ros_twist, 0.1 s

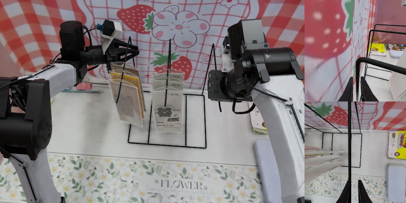R 314 -172 260, 42 12 -90, 5 -99 -11, 15. L 479 61 225, 32 -94 -10, -95 -32 -6, 15. Camera -87 -29 803, 56 4 -83, 7 -100 0

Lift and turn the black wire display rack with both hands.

right_twist: {linear: {x: 0.000, y: 0.000, z: 0.000}, angular: {x: 0.02, y: 0.02, z: 0.02}}
right_gripper: {position: 0.040}
left_twist: {linear: {x: 0.006, y: 0.002, z: -0.003}, angular: {x: 0.01, y: 0.02, z: 0.06}}
left_gripper: {position: 0.040}
